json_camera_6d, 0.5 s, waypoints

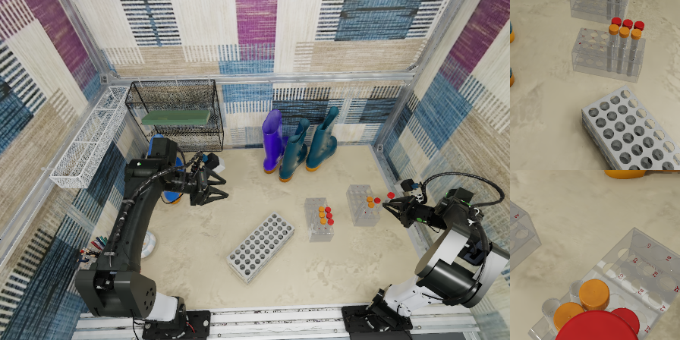R 458 118 838, -54 -17 82, 77 -49 41, 14. L -93 52 698, 84 17 51, 23 75 -63, 44. Camera 887, -1 -63 -78
{"right": {"position": [0.458, 0.118, 0.838], "rotation": [-0.338, -0.853, -0.397, 0.768, -0.494, 0.408], "gripper": 0.014}, "left": {"position": [-0.093, 0.052, 0.698], "rotation": [0.485, -0.645, -0.591, 0.228, 0.745, -0.627], "gripper": 0.044}}

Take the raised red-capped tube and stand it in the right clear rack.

{"right": {"position": [0.458, 0.120, 0.847], "rotation": [-0.351, -0.851, -0.391, 0.767, -0.501, 0.401], "gripper": 0.010}, "left": {"position": [-0.093, 0.053, 0.699], "rotation": [0.490, -0.641, -0.591, 0.221, 0.747, -0.627], "gripper": 0.045}}
